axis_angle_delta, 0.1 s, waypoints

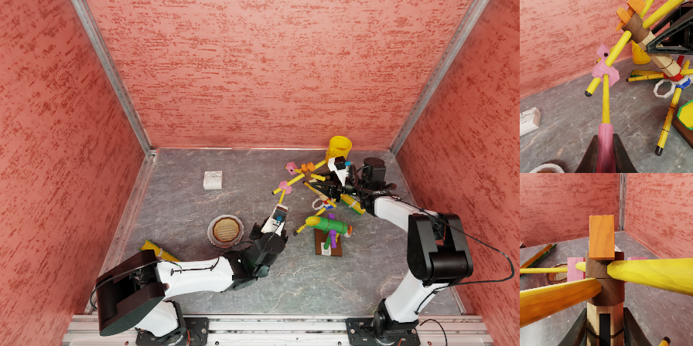R 409 -130 199, 31 94 -16, 95 -32 -4, 28. L 280 9 184, 93 -28 -24, -33 -92 -21, 14. Camera -116 61 883, 63 -1 -77, 0 -100 1

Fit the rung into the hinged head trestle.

right position: 0.0 0.0 -0.1; rotation: -0.55 -0.24 -0.80 0.3; gripper: 0.0
left position: 0.5 -0.2 0.0; rotation: 0.09 -0.95 0.30 1.3; gripper: 1.1
